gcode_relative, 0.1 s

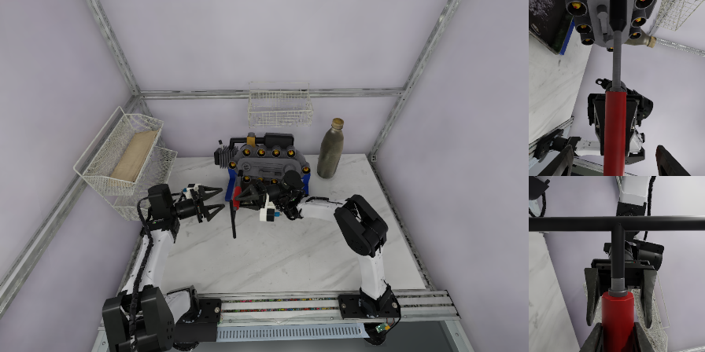R 277 135 273, -34 94 10, 26 -1 97, 24. L 292 199 270, 42 -90 -14, 28 -1 96, 65. Camera -118 58 881, 64 -1 -77, -2 -100 0

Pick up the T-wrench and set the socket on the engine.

T1 G91 G1 X0.0 Y0.1 Z0.4 A0.0 B0.0 C0.0 S0.0
T2 G91 G1 X3.7 Y-5.6 Z-1.3 A0.1 B0.0 C0.2 S64.9
